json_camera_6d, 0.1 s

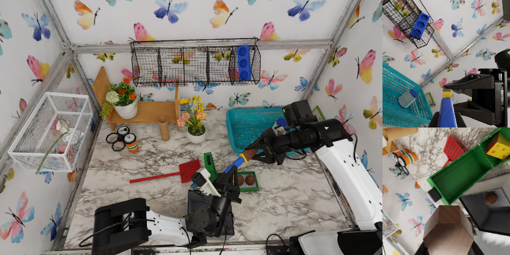R 198 81 701, -66 31 69, 52 84 12, 34. L 128 133 667, 39 -86 34, 44 -15 -88, 14. Camera 886, -1 -65 -76
{"right": {"position": [0.198, 0.081, 0.701], "rotation": [0.541, -0.440, 0.716, 0.524, 0.843, 0.122], "gripper": 0.034}, "left": {"position": [0.128, 0.133, 0.667], "rotation": [-0.808, -0.493, -0.321, 0.443, -0.151, -0.884], "gripper": 0.014}}

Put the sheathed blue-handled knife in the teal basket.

{"right": {"position": [0.200, 0.082, 0.702], "rotation": [0.542, -0.432, 0.721, 0.523, 0.845, 0.114], "gripper": 0.029}, "left": {"position": [0.130, 0.134, 0.666], "rotation": [-0.801, -0.501, -0.327, 0.448, -0.140, -0.883], "gripper": 0.010}}
